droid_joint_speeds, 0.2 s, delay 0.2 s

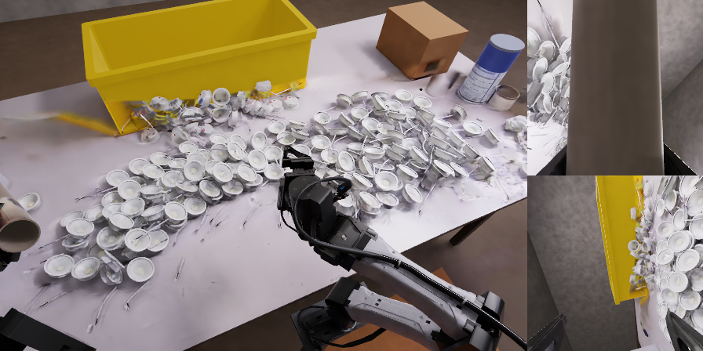R joints 27 43 41 -12 38 104, 292 -196 314, 96 -19 -19, -17 12 -98, 92. L joints 44 98 84 -31 72 -61, 397 393 300, 82 -52 -22, 32 10 94, 70. Camera -107 31 874, 56 -24 -79, -39 -92 0

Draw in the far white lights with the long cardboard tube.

[0.00, 0.00, 0.00, 0.00, 0.00, 0.00, 0.00, -0.14, 0.32, 0.01, 0.81, -0.02, -0.80, 0.69]
